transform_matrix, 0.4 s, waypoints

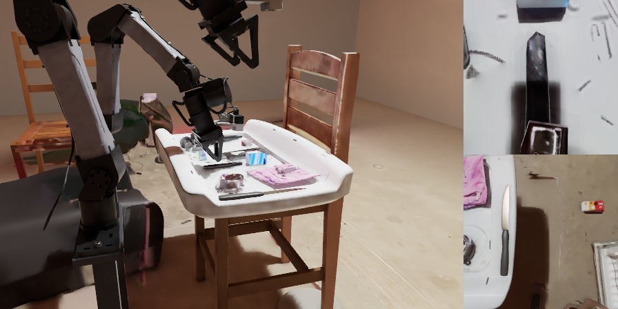R 272 -268 323, 48 0 -88, 0 -100 0, 92. L 311 93 39, 34 1 -94, 6 -100 1, 25. Camera 56 -914 345, 27 92 -28, 96 -29 -1
right matrix: 0.876 -0.001 0.483 0.272 -0.003 -1.000 0.004 -0.268 0.483 -0.005 -0.876 0.323; gripper: 0.092
left matrix: 0.940 0.063 0.335 0.311 0.062 -0.998 0.014 0.093 0.335 0.007 -0.942 0.039; gripper: 0.025

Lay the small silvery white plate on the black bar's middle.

right matrix: 0.875 -0.001 0.483 0.272 -0.003 -1.000 0.004 -0.268 0.483 -0.005 -0.875 0.323
left matrix: 0.939 0.063 0.338 0.316 0.061 -0.998 0.017 0.094 0.338 0.005 -0.941 0.031; gripper: 0.022
